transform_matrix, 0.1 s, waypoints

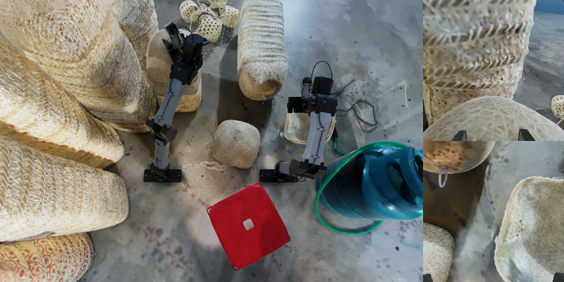R 270 -348 299, 44 2 -90, 0 -100 -2, 92. L 487 226 474, 76 64 -11, 65 -76 9, 41. Camera -218 49 1237, 32 0 -95, 0 -100 0
right matrix: 0.899 0.005 0.438 0.270 -0.003 -1.000 0.016 -0.348 0.438 -0.016 -0.899 0.299; gripper: 0.092
left matrix: 0.028 0.647 0.762 0.487 0.141 -0.757 0.638 0.226 0.990 0.089 -0.112 0.474; gripper: 0.041

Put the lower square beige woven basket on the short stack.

right matrix: 0.898 0.005 0.439 0.270 -0.003 -1.000 0.016 -0.348 0.439 -0.016 -0.898 0.299
left matrix: 0.105 0.658 0.745 0.501 0.129 -0.752 0.646 0.224 0.986 0.028 -0.164 0.432; gripper: 0.000
